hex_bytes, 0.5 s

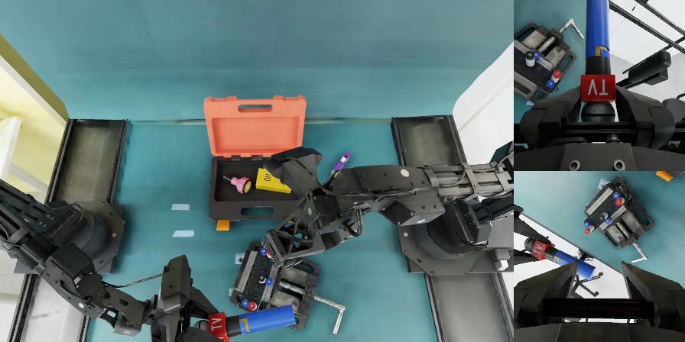R 56 553 111, -24 96 -12, 86 27 43, 55. L -82 656 -14, 79 58 -19, 13 -46 -88, 40. Camera 873, -2 91 42, 100 2 0

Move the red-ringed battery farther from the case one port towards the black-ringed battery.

7DC72296B7537F89C444C56C7737A78957368FEFFF
